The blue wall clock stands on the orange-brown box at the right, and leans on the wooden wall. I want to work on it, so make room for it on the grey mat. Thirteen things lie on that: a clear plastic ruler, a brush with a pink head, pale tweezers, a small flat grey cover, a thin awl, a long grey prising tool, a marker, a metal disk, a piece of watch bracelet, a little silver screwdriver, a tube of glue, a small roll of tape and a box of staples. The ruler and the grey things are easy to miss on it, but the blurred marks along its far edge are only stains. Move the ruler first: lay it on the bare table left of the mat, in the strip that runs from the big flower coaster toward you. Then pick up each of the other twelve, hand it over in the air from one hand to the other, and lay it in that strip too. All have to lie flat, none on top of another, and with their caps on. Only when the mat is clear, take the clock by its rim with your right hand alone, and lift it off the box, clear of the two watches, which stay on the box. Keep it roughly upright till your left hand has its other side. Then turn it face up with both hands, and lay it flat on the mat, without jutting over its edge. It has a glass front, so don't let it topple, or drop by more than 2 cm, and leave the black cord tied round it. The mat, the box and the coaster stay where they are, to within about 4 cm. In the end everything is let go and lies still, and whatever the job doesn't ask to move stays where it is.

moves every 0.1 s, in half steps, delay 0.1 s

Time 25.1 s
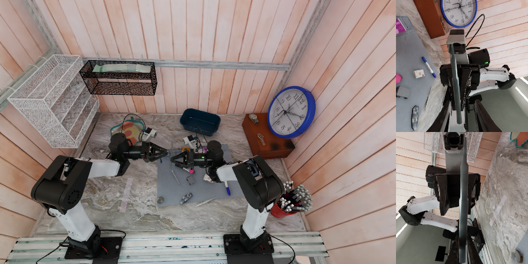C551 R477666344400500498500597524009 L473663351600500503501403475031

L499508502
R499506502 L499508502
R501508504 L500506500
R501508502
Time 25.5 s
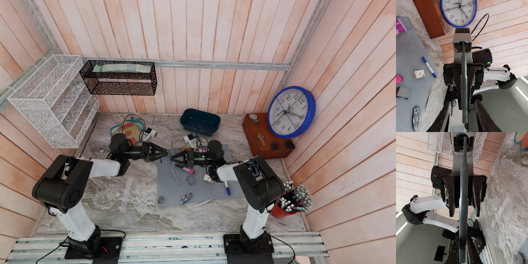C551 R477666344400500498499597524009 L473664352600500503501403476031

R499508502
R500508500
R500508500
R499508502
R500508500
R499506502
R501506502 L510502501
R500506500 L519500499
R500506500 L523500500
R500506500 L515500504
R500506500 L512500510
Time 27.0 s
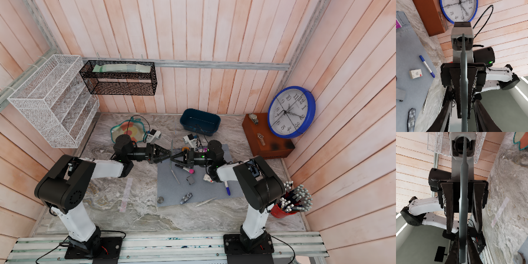C551 R477666344400500498500597523009 L478664350600501502501403476031

L509494513
L504494514
L503494511
L501494511
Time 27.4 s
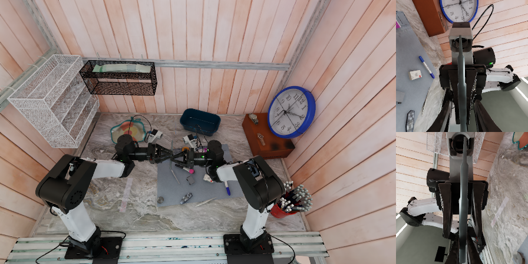C551 R477667344400500499500597523009 L479664350600501502501403477031

L501494511
L501494511
L502494509
L500498506
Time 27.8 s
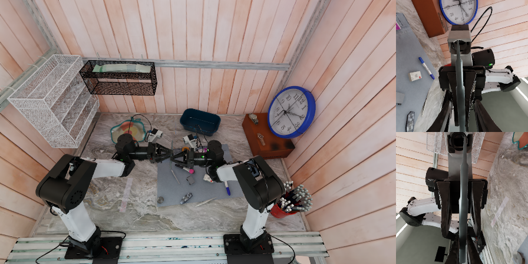C551 R477667344400500499500597523009 L479663351600500503501403476031

hold
hold
hold
hold
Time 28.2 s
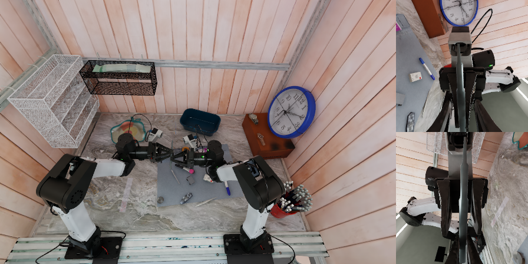C551 R477667344400500499500597523009 L479664351600501503501403476031

hold
L500498500500500500474
L500500500500500500474
L500500500500500500489
hold
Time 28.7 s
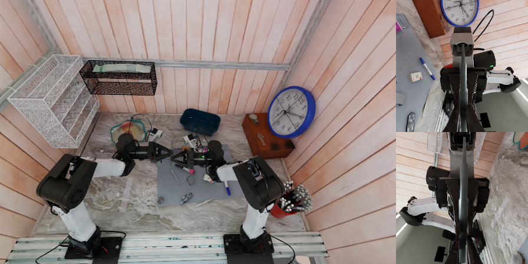C551 R477666344400500499500597523009 L479664351600501503502403477008

hold
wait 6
R500502500501500498533
R500502500501500498533
R500500500502500501520
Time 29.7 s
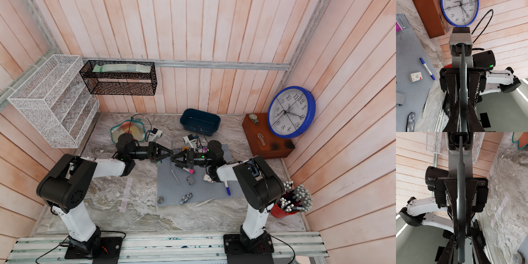C551 R477668344400501499501598521040 L479664351600501503502403477008

R500494500
R500492500506500502500
R500492500506500502500
R521494500506500502500 L476498497
